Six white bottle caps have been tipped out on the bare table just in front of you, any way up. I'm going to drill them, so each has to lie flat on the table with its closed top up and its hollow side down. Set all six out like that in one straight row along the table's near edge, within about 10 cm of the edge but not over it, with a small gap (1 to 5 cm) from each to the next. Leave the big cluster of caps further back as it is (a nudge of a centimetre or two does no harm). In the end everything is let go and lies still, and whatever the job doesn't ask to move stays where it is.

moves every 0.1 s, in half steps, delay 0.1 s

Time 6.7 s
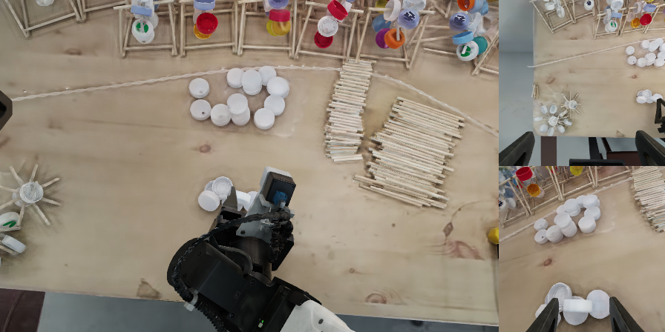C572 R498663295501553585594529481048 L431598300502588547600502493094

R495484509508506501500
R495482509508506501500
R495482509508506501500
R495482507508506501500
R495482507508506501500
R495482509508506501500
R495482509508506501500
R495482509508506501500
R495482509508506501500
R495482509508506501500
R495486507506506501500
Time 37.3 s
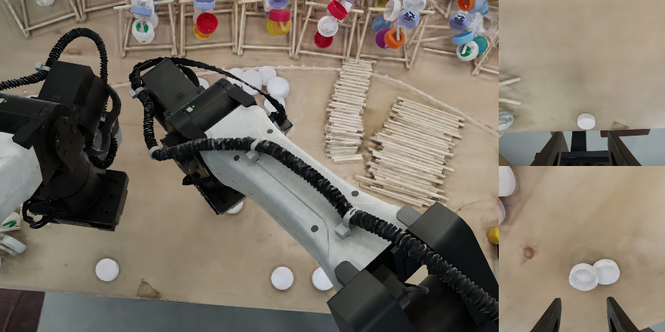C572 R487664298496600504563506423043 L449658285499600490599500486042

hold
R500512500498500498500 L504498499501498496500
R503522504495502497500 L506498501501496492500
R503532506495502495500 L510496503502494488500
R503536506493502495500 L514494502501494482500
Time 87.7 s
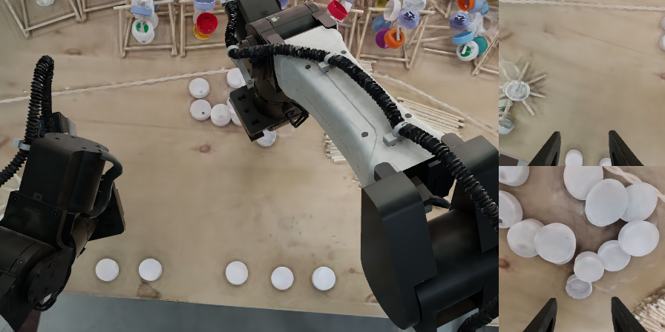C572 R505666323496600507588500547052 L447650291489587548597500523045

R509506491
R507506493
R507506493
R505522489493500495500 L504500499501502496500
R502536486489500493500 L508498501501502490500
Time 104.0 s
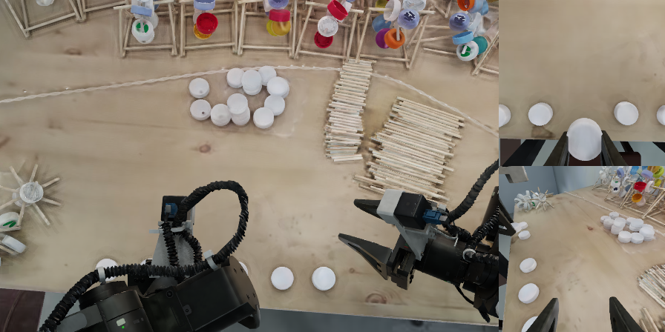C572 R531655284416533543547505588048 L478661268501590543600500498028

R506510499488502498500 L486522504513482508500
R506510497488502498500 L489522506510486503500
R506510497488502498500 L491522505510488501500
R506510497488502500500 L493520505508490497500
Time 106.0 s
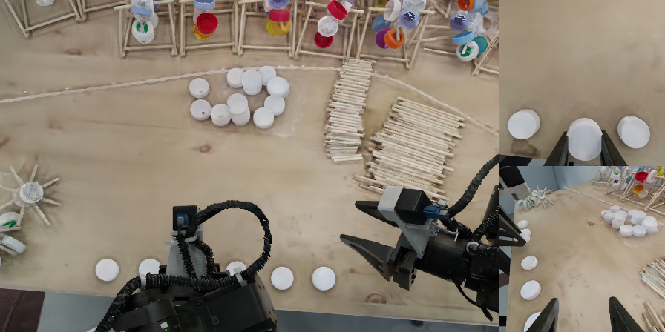C572 R532656284416536541547510587048 L480668270499588548600499504028

L484502498503494504500
L484502498502494502500
L484502498502494502500
L484502498503494504500
L486502500502494502500
L486502498502494502500
L486502498502494502500
L486502498503494504500
L486502498503496504500
L486502498
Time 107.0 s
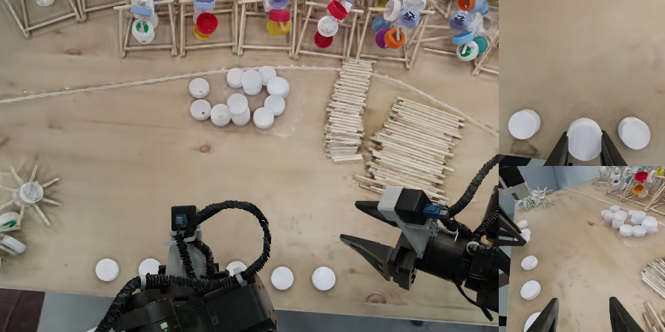C572 R532656284416536541547510587048 L480667270499588548600499504027

L486502498
L486502498
L486502498
L485514496
L487526496499498504500
L489532495
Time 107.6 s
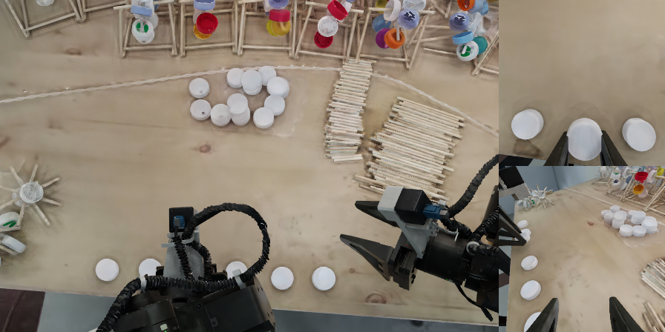C572 R532656284416536541547510587048 L478669269496587548600502505027

L498532498498500502500
L504526499
L506520501
L508512503
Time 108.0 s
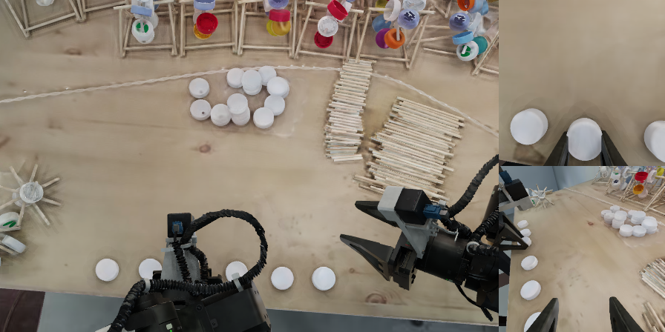C572 R532656284416536541547510587048 L477674269494588547600504505027

L508508501
L504508499
L502508498
L502508498496502501516
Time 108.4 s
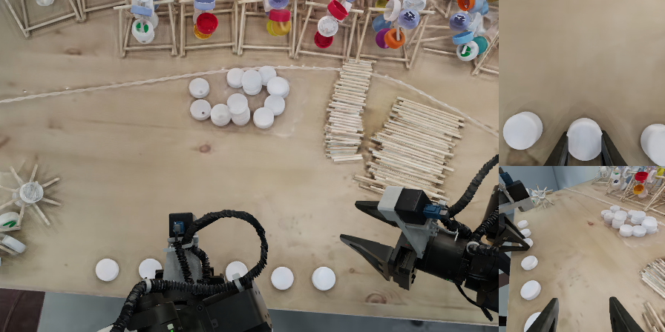C572 R532656284416536541547510587048 L478674269495587549600503505027

L499508496496502501516
L501508496496502501510
L501508494
L501508494
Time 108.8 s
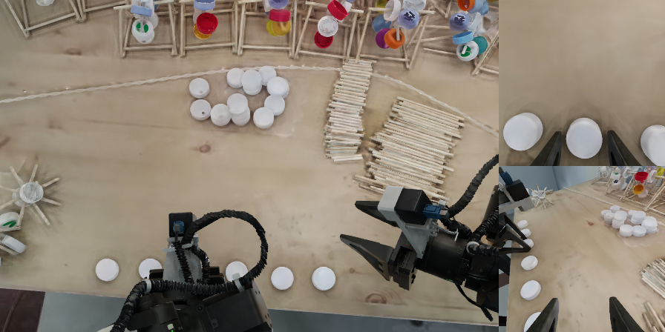C572 R532656284416536541547510587048 L478674269495587549600503505042

L501508494
L501508494
L501508496
L501490490
L500472486
L489444495
L477418507
L464418533
L448436548
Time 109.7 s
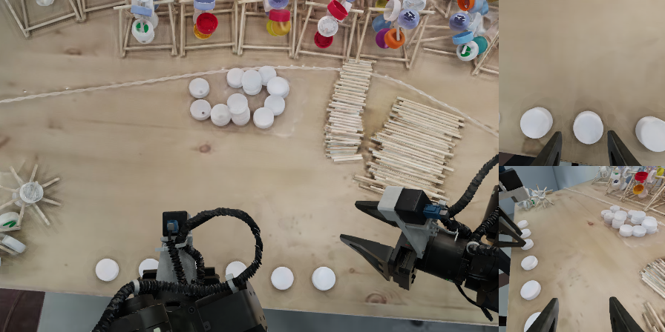C572 R532656284416536541547510587048 L475666271497587550600500506042

L442460547495506505500
L453468541495512505500
L467470537496514503500
L478472531496514501500
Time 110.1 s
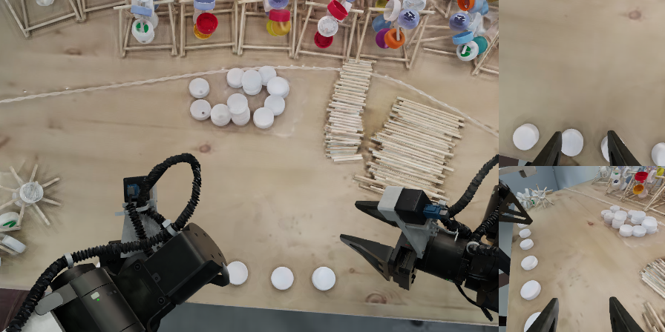C572 R532656284416536541547510587048 L465662279492588548599503510042

L486472528498514498500
L494470527499514496500
L503468524503512493500
L508466525505510491500
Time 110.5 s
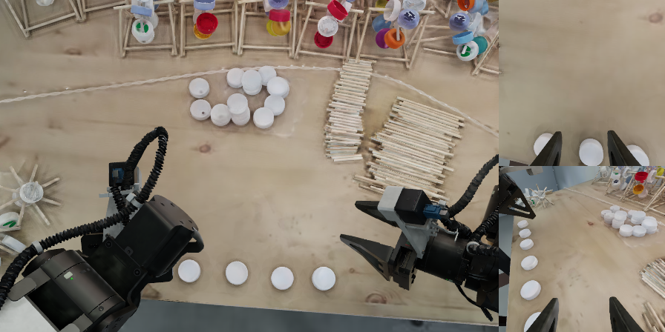C572 R532656284416536541547510587048 L460662281491589544599507508042

L510464527507508491500
L508462529509506491500
L508460531509506489500
L509460533509506489500
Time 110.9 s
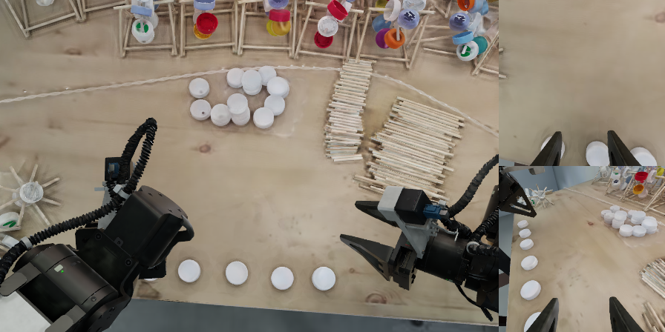C572 R532656284416536541547510587048 L458662282490590543600508506042

L511460533510506488500
L516462528510506488500
L518464526510506488500
L520464525510506488500
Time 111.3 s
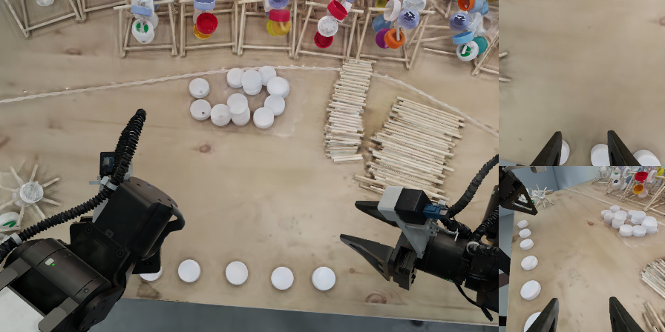C572 R532656284416536541547510587048 L457662283491590542600508506042

L520462525512504488500
L520462525512504488500
L520462525512504488500
L520462525512504488500
L520462525512502488500
L520462525512502488500
L520464525512502488500
L519464524512502488500
L519464524512502488500
L519464524512502488500
L519464524512502488500
L519464524512502488500
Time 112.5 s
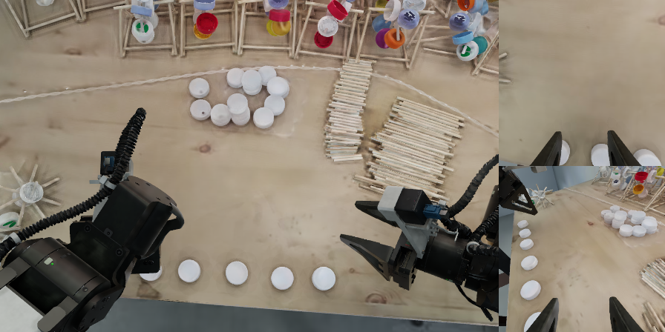C572 R532656284416536541547510587048 L457661283491590543600507505042

L517468522510502488500
L512480514507502493500
L505492507
L503498504
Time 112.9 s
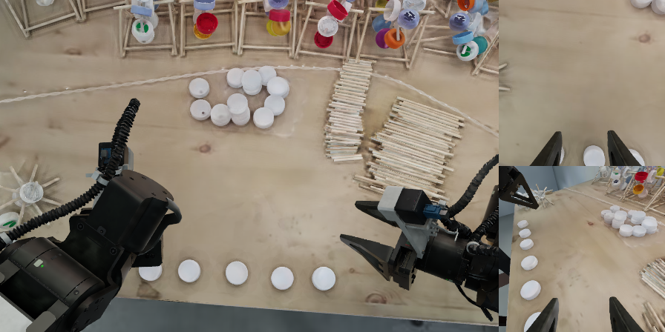C572 R532656284416536541547510587048 L459658285495588547600503505042

L503498504
L503498504
L503498504
L503498504
L503498504
L501498504
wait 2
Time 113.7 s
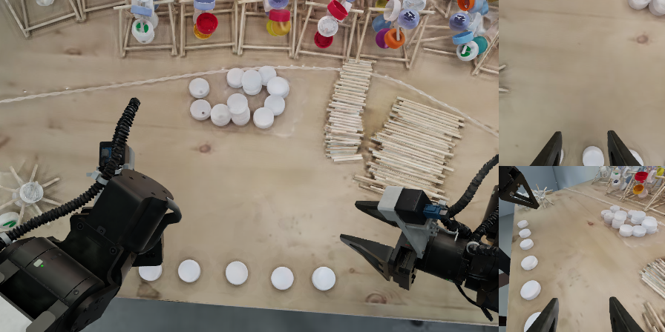C572 R532656284416536541547510587048 L459657286496588547600503504042

hold
hold
hold
hold
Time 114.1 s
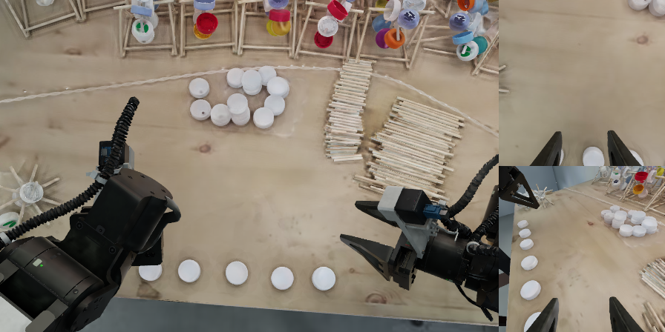C572 R532656284416536541547510587048 L459657286496588547600503504042

hold
hold
hold
hold
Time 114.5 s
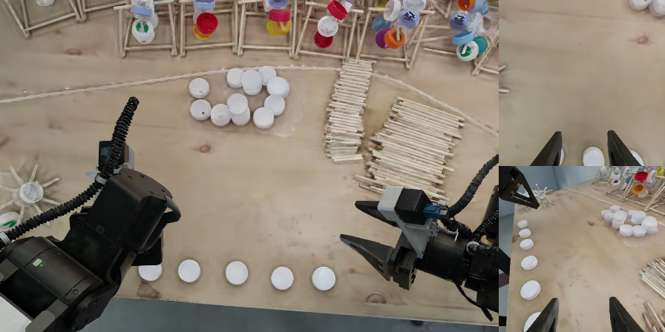C572 R532656284416536541547510587048 L459657286496588547600503504042

hold
hold
hold
hold
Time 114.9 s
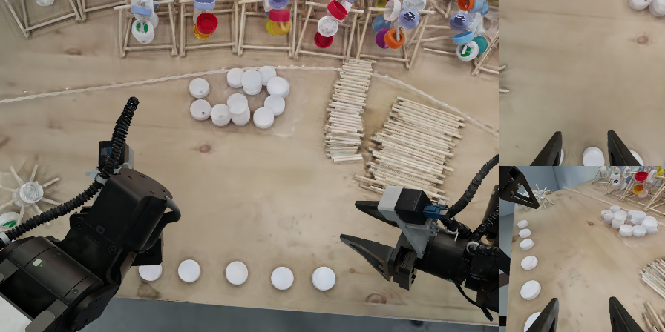C572 R532656284416536541547510587048 L459657286496588547600503504042

done
